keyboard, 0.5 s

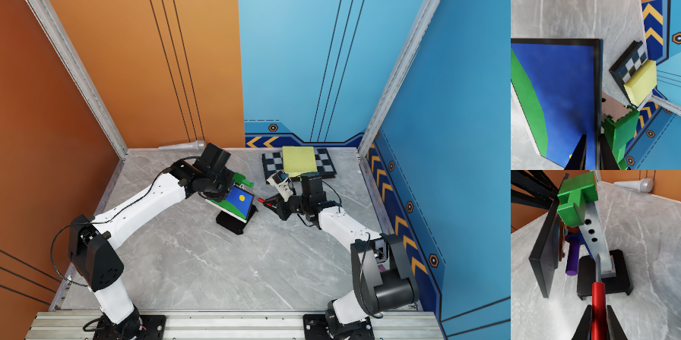R 39 737 473, -79 48 37, 53 26 81, 13. L -86 677 502, 32 81 50, 44 -59 68, 12. Camera 896, 0 77 64, 100 0 0

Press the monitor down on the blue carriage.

R> a11 w7 k1 q1 x13
